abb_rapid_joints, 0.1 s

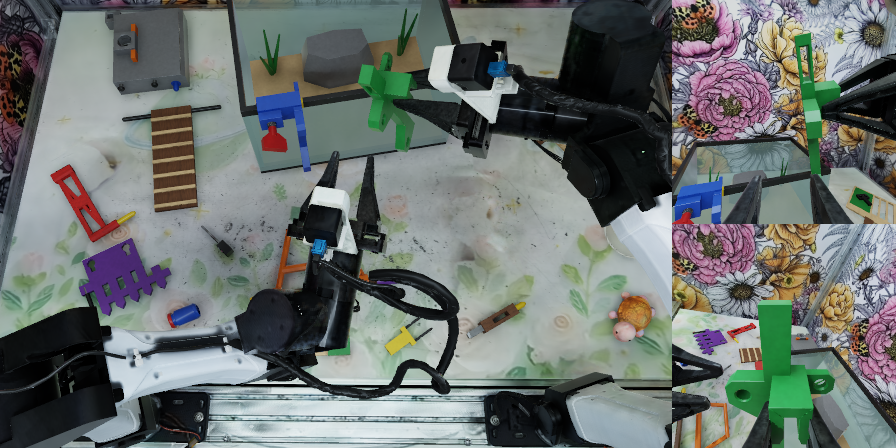R joints 18 79 79 -23 -52 -38, 318 -63 371, 30 93 -23, 92 -22 34, 23. L joints -70 92 42 82 -56 22, 260 -4 316, 94 -17 29, -20 -97 9, 36. Camera -1 3 844, 34 2 -94, 1 -100 -2
T_ROB_R: MoveAbsJ [17.8,78.7,78.9,-22.6,-51.7,-38.0], vmax, fine, tool0;
T_ROB_R: g_MoveTo 22.8;
T_ROB_L: MoveAbsJ [-70.4,92.1,42.3,81.6,-56.1,21.7], vmax, fine, tool0;
T_ROB_L: g_MoveTo 35.9;

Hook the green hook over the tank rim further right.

T_ROB_R: MoveAbsJ [17.7,78.4,78.3,-22.9,-51.5,-37.5], vmax, fine, tool0;
T_ROB_R: g_MoveTo 0.0;
T_ROB_L: MoveAbsJ [-70.9,93.0,44.2,81.6,-54.2,17.2], vmax, fine, tool0;
T_ROB_L: g_MoveTo 36.8;
